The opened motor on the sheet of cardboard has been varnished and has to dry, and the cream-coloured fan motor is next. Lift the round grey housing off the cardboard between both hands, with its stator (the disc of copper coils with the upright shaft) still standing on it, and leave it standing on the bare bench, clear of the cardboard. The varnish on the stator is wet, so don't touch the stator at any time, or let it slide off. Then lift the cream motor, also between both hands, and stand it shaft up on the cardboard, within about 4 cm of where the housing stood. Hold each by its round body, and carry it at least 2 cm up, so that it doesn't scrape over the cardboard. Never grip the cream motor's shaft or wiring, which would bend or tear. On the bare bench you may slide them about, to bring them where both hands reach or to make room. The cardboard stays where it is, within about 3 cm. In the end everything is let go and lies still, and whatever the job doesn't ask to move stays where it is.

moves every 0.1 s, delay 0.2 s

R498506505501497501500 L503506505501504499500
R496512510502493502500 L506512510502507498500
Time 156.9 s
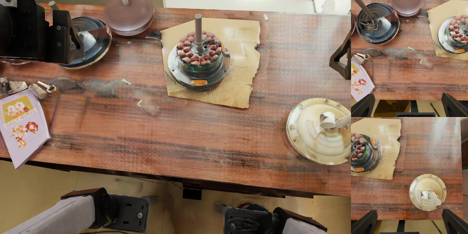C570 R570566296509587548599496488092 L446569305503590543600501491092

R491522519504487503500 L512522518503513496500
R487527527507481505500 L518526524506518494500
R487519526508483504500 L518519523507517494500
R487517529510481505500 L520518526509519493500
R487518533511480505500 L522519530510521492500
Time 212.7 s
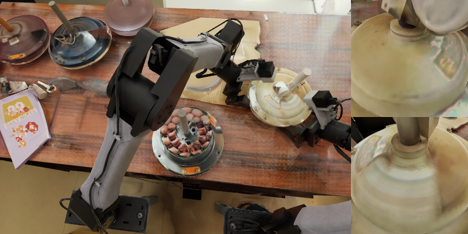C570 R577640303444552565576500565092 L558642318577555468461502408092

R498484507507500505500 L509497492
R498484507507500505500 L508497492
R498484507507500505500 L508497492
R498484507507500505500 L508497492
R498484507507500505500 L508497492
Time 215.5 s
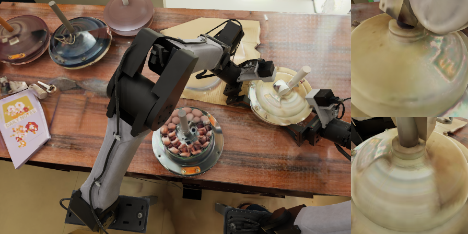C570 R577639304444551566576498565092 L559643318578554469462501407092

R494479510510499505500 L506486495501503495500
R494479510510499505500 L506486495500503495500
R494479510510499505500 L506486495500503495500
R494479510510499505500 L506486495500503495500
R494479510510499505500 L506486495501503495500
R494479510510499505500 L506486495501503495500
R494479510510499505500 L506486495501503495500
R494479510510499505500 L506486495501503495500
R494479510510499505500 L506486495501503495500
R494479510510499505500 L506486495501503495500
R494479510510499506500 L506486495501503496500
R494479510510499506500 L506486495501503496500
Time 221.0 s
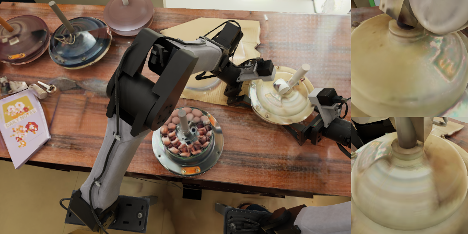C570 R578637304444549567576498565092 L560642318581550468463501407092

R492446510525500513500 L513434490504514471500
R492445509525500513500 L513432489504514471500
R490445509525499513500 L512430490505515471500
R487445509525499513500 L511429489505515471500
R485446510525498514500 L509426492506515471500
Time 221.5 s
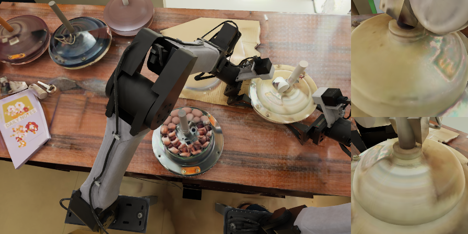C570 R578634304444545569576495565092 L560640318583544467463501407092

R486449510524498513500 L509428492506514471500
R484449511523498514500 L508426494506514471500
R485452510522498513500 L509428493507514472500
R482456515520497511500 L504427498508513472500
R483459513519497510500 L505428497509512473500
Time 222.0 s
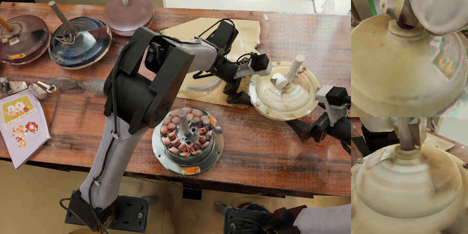C570 R577630305442540571575492565092 L559638319585539465462501407092

R480462517517496508500 L502426502509512473500
R483463514517497508500 L504427499509512474500
R485465510516497509500 L507428496510513474500
R488467507516498509500 L510429493510513475500
R481466514516496509500 L503428500511512475500
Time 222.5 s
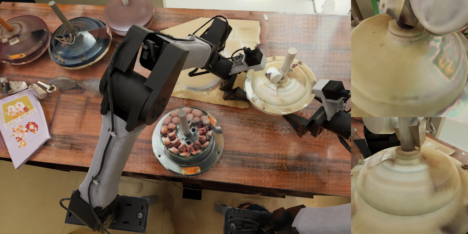C570 R575628308441539571574490567092 L557637322587536466464500407092

R481466514516496509500 L503428500511512475500
R483466514516496508500 L505427499511512475500
R488466509516496508500 L509428495511513475500
R491466506516497508500 L513428492511513475500
R492467505516497508500 L513428492512513474500
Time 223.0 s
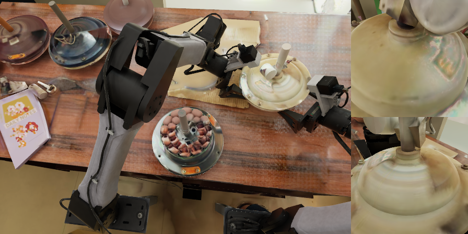C570 R572628311440538570573491567092 L554636324587537468466499406092

R492467505516497508500 L513428492512513474500
R492467505516497508500 L513428492511513474500
R492467505516497508500 L514428492512513474500
R492467505516497508500 L513429492511513475500
R492467505516497508500 L513428492512513474500
R492467505516497507500 L513428492512513474500
R492467505516497508500 L513428492512513474500
R492467505516497507500 L513428492512513475500
R500500500500500500500 L500500500500500500500
hold
L501497500
R499494503504499502500 L502490501502502495500
R501489501507499504500 L504483504505503492500
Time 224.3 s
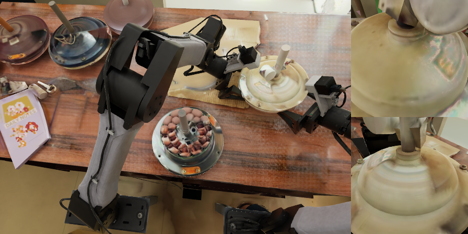C570 R572630310441543569574493567092 L553639323586540468467495406092

R501487502508499504500 L504481505506503492500
R501487502508499504500 L504481505506503492500
R501488502508499504500 L505481505506503492500
R501488502508499504500 L504481505506503492500
R503487504507499504500 L509467506506504485500
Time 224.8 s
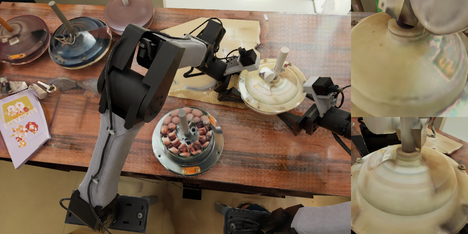C570 R572631310442545568574493567092 L553640322585541467467493406092

R505487505506499504500 L513452507507506478500
R506488505506500504500 L514447507508507476500
R506486507507499506500 L515442508509508475500
R505484509509499509500 L515437508510509473500
R504483509509499511500 L514437507510509474500
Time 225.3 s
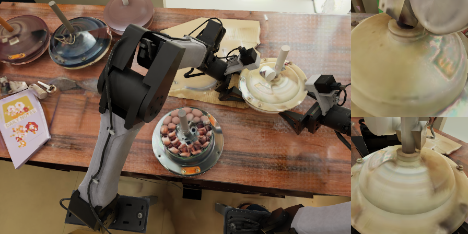C570 R573630310442546567573493568092 L554640323586539468469492405092

R504482509511500512500 L513438506510509473500
R503481509511500514500 L515436506511510475500
R502480509512500515500 L517433506513511476500
R502478510512499515500 L518430508515511476500
R501479509512500514500 L517430507517511476500
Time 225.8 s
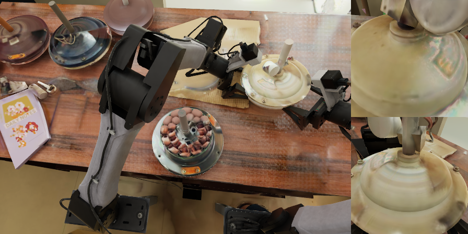C570 R575628313440542568573493568092 L555639325588537470473488405092

R501477508512500514500 L518429508518511476500
R497475509513499513500 L514427508518512475500
R497477508512499513500 L514427508518512475500
R497478507512499512500 L514429507518512475500
R493477509513498512500 L511427508519512475500
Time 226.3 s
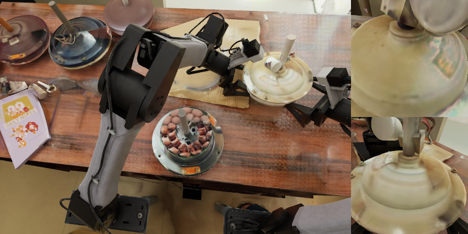C570 R576626315438537569573493568092 L556637326588537471474488404092

R493479507512498512500 L510429507518512475500
R487474507513497509500 L505428509518512475500
R481471507513497506500 L500427510518511475500
R481472507513497506500 L501428509518511475500
R484472504512497506500 L504429507518512474500
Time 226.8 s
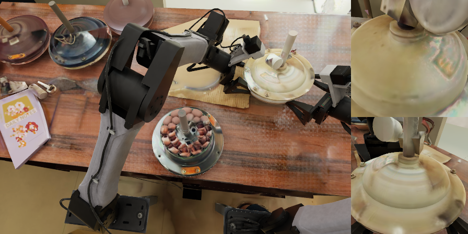C570 R576624316438535570573493568092 L556635327588537471474488404092

R489473503512497506500 L508428505518512474500
R491474502512497506500 L510428505518512474500
R491474502512497505500 L511428505518512474500
R491474502512497505500 L511428505518512474500
R491474502512497505500 L511428505518512474500
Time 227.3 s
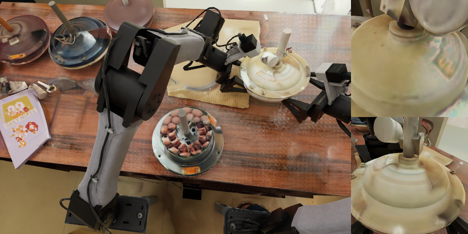C570 R574624317437534570573493568092 L553635328588537471474488404092

R491474502512497505500 L511428505518512474500
R491474502512497505500 L511428505518512474500
R491475501512497505500 L511429504518512474500
R484478506511497504500 L501429507517511475500
R477481510511497502500 L492430509516510475500
R469480515511496501500 L481429512515509475500
R475480514511496501500 L487429511515509476500
R485480511511496502500 L497429508515509476500
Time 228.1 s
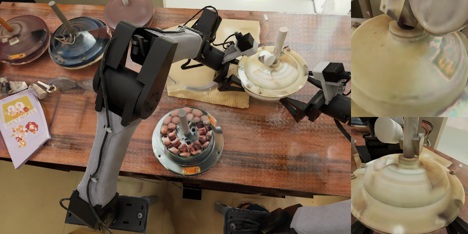C570 R571623317438534571573491568092 L551634329589536471473489404092

R495481508512497502500 L507428505516510477500
R499482506512497501500 L512428503516510476500
R499482506512497501500 L512429503516510476500
R489481510513496500500 L500429506515509476500
R477479516514495499500 L487428510514507476500
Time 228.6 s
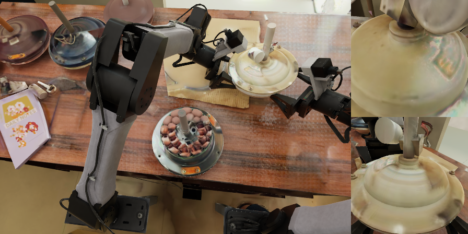C570 R566622319437533570573492568092 L546634331589536471474488404092

R479479515514495499500 L489429509514507476500
R474477519515495497500 L483428511513506475500
R484477515515496497500 L493428508513506475500
R491477513515497497500 L500428506513507476500
R497478511515497497500 L507428504513507476500
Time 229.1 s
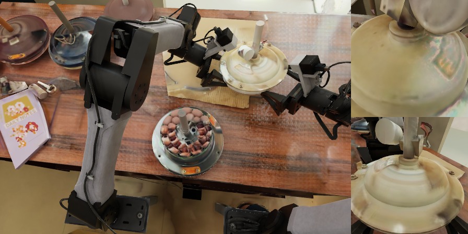C570 R558622322436532569571493570092 L538634333589536473475488404092

R500479509514497496500 L510429502513508476500
R488485514512497497500 L498431507513506477500
R476491518511496498500 L486432511513503478500
R467495522510495498500 L476436512512501479500
R464499523509495498500 L472439512510500479500
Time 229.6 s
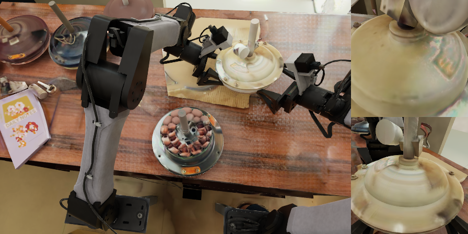C570 R556621323435531569571493570092 L535633334589537473476488404092

R467493527512495498500 L473440510509500480500
R470488531514496497500 L475442509509499481500
R474485533515496496500 L478442510510499481500
R476483534517497496500 L481442510510498481500
R478482534517497496500 L483442510509498481500
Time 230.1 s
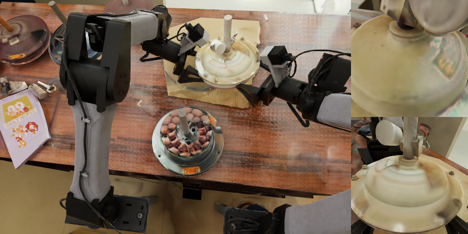C570 R542622327430531565567495574092 L520634338590537479482488402092

R479481536518497496500 L484442511509497481500
R479479537519497496500 L485441512509497480500
R480478538520498495500 L486441512510496480500
R482479537519498495500 L488444512510497482500
R484480536519499496500 L489447511510497484500
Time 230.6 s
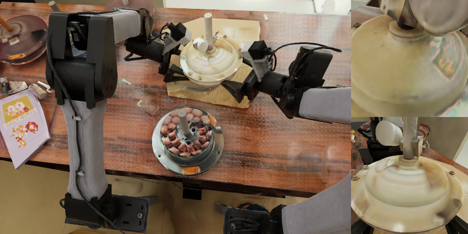C570 R532622330426531560562497578092 L509634340591538484487488402092

R487483535518499495500 L491452510510498486500
R489486534517499494500 L493457510510498488500
R492490534516500493500 L498461509510499489500
R495493533515500492500 L502464508509500490500
R497498532513501490500 L508470505509502492500
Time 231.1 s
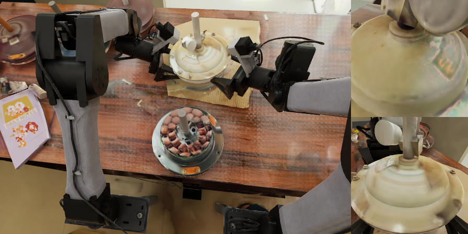C570 R525623333424532557559497581092 L502635342591540488491490401092

R499501531513501489500 L514474502508503494500
R499503530512501488500 L515477501508503495500
R500504529512501488500 L517480499506503495500
R499503528513500489500 L517481497505503495500
R497501529514499490500 L516481496504503495500
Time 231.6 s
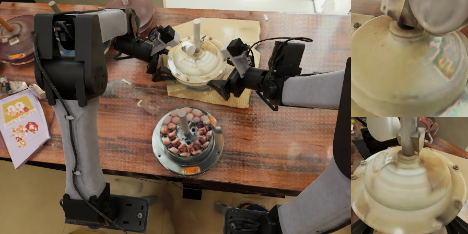C570 R524630334427542553559501581092 L500639343587549489491493401092

R499506524511499490500 L512487496503503498500
R500512518507500491500 L509492495502503501500
R500515515505501492500 L507496495502503502500
R500515514505501493500 L506496495501503503500
R501517512503501494500 L504498495500502503500
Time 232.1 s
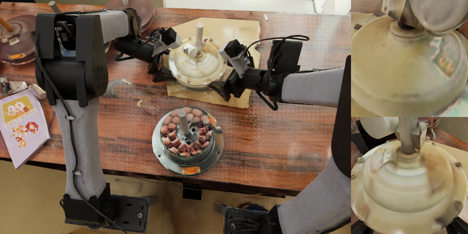C570 R524632334428546552559500581092 L500640344586550490491497400092

R501519510501502495500 L503500495499502504500
R502520508500502495500 L502502495499501504500
R502522507499502496500 L500503495498501505500
R502524505498503496500 L499504495498501506500
R503526503496503496500 L498506495498501506500
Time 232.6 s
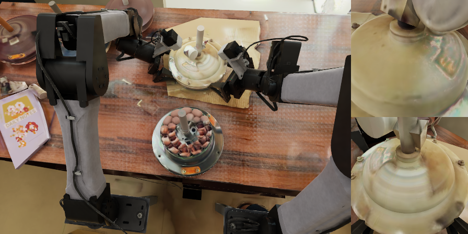C570 R524633333429548552559499581092 L500641344585551490489499401092

R503526503496503496500 L498507495498500506500
R503525504497503496500 L498506495497500506500
R503525504497503496500 L497506495497500506500
R504524504497503496500 L497505495496500506500
R504524504497503496500 L497505495496500506500
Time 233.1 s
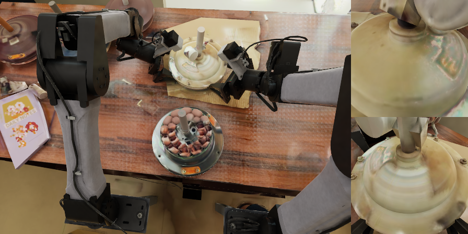C570 R524633333429549551559500581092 L501641344585552490488500401092

R503524504497503496500 L497505495497500506500
R503524504497503496500 L497505495496500506500
R504524504497503496500 L497505495496500506500
R503524504497503496500 L497505495496500506500
R503524504497503496500 L497505495496500506500
R503524504497503496500 L497505495496500506500
R503524504497503496500 L497505495497500506500
R504524504497503496500 L497505495496500506500
R504522505498503496500 L497504495496499505500
R504522505498503495500 L497504495496499505500
R504522505498503495500 L497504495496499505500
R504522505498503495500 L497504495496499505500
R504522505498503495500 L497504495496499505500
R504522505498503495500 L497504495496499505500
R504521505499503495500 L497504495496499505500
R505521505499503495500 L497504495496499505500
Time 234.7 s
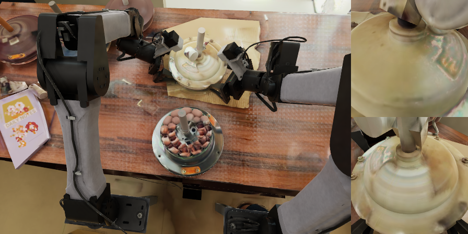C570 R524634333429549550558502581092 L501641344584553490488500401092

R505521505499503495500 L496504495496499505500
R505521505499503495500 L496504495496499505500
R500500500500500500500 L500500500500500500500
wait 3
R502508497497501499500 L499503499499500501500
R504514494494502498500 L498505499499500502500
R512517488493503497500 L488505501500500503500
R519519483491503496500 L479504502500500504500
R528518477489503493500 L466502504500500507500
R537518471488503490500 L454499506499499509500
R544518470487504486500 L445498505498498512500
R549519470487505482500 L439501503495497515500
R547519474487506480500 L441504499493496517500
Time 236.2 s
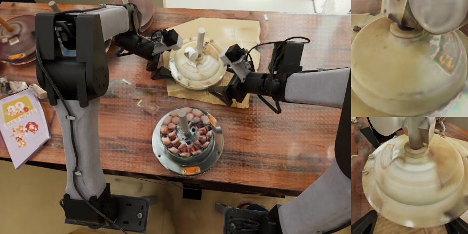C570 R525633329426549546555505583092 L498639346583556491484507402092

R543519476486506480500 L446507493491497518500
R536517480487506482500 L457507488489497516500
R533516484488506484500 L463502488490497514500
R530513485490506486500 L468495490490497510500
R528509487490506488500 L470488492492496508500
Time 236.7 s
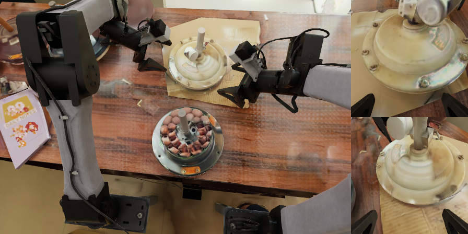C570 R530626325427553543553503585092 L490634349580560493484510402092

R525504488491506490500 L472482494493496506500
R523501489492505493500 L474479492492495504500
R521501488493505494500 L476475494493495502500
R519502488493504495500 L477473495493495500500
R520507489492505495500 L477477495493495501500
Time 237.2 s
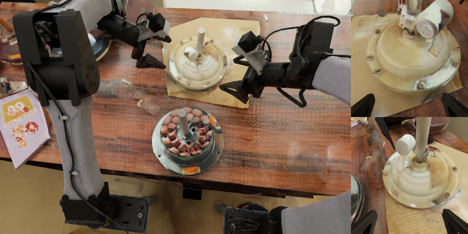C570 R530618325426552542551502586092 L490629349580560492484508402092

R521510491492505494500 L476482494493495502500
R523517491492506492500 L474490493492495503500
R524522491491507491500 L473494494493495505500
R525524492491508490500 L473495495494495505500
R526526493491508490500 L472497495494495506500
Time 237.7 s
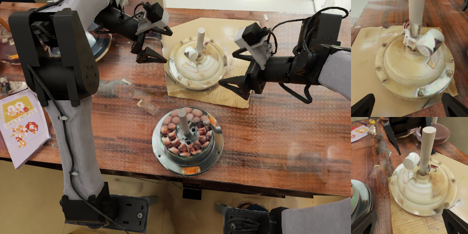C570 R528611324422547541548503588092 L492622349583555492485508402092

R526526493491508489500 L472497495494495506500
R526526493491508489500 L472498495494495506500
R526527493491508489500 L472498495494495506500
R526527493491508489500 L472499495494495506500
R526526493491508489500 L472499495494495507500
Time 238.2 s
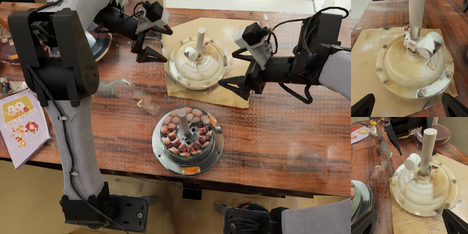C570 R528611323421546541547504588092 L492621349583554492485509402092

R526526493491508489500 L472500495494495507500
R526527493491508489500 L472500495493495507500
R526526493491508489500 L472501495493495507500
R526527493491508489500 L471501495493495507500
R526526493491508489500 L472501495493495507500
R526526493491508489500 L472501495493495507500
R526526493491508489500 L471501495493495507500
R526526493491508489500 L472501495493495507500
R500500500500500500500 L500500500500500500500
R500500500
L495501501
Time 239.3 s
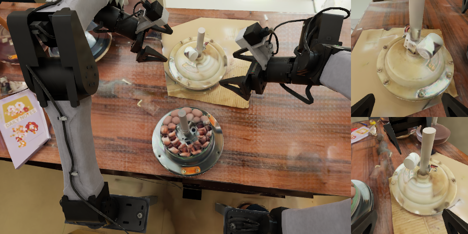C570 R529611323421546541548504588092 L492621349584554492485509402092

R504505502499502496500 L488504500498498504500
R505508503499503494500 L480506501497496505500
R506509503499503494500 L480506500497497505500
R506510503499503493500 L480506500497497505500
R507511503498503493500 L480506500496497505500
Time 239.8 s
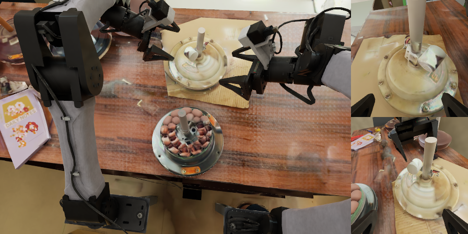C570 R528609323418541540546506589092 L497619349586551491483513402092

R507511503498503493500 L480506500496496505500
R507511503498503493500 L480506500496496505500
R507512503498503493500 L480506500496496505500
R507512502498503493500 L480506500496496505500
R507512502498504493500 L480506500496496505500
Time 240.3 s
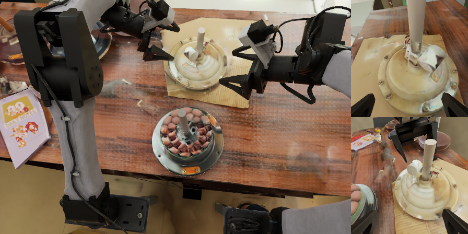C570 R528608323418541540546505589092 L497619349586551491482513402092

R507513502498504493500 L477505501497496505500
R507513502498503493500 L475503502497495505500
R507513502498503493500 L475501502498495505500
R507513502497504493500 L477499501498496505500
R507514502497504493500 L481499499498497505500
R507514502497504493500 L482497499498497505500
